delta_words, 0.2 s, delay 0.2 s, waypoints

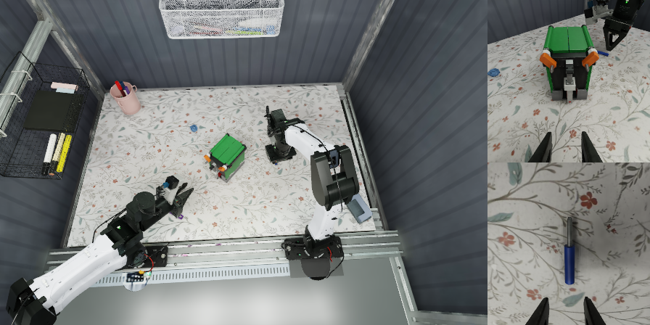R 135 916 488, -3 99 10, 96 0 29, 32. L -187 830 331, 61 35 71, 76 1 -65, 26. Camera 965, 0 89 46, 100 0 0

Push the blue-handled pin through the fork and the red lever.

R right 1 down 16 away 4 tipaway 0 open 1 L near 1 tipaway 0 open 1
